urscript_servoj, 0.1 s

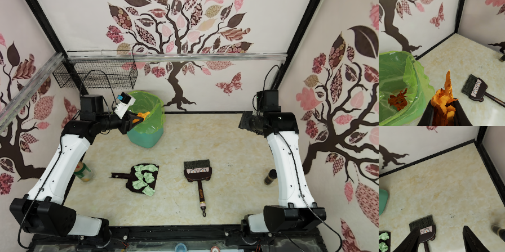R joints 0 82 102 -69 0 19, 349 -306 348, 65 0 -76, -25 -95 -21, 56. L joints -7 83 88 -39 39 21, 381 151 356, 56 -69 -45, -77 -64 2, 22. Camera -127 -53 901, 65 -1 -76, -2 -100 0
servoj([-0.0028, 1.4307, 1.7727, -1.2099, 0.0024, 0.3276]) # right
rq_move(101) # right
servoj([-0.1184, 1.4419, 1.5332, -0.6839, 0.6816, 0.3657]) # left
rq_move(195) # left

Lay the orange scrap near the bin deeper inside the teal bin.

servoj([-0.1545, 1.7106, 1.9114, -0.8520, 0.3754, 0.3202]) # left
rq_move(215) # left
